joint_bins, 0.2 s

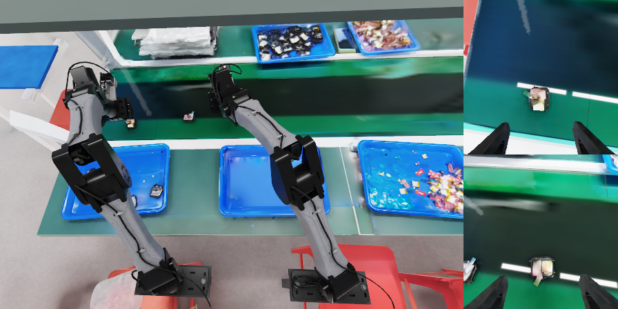R joints 31 143 128 -30 15 16, 576 83 92, 70 12 -70, 16 -99 -2, 76. L joints 27 132 118 -46 9 15, 515 452 92, 49 8 -87, 16 -99 0, 67. Camera 6 18 772, 46 5 -89, 3 -100 -4

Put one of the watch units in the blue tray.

126 138 124 148 124 122 212 127 137 120 152 124 123 188
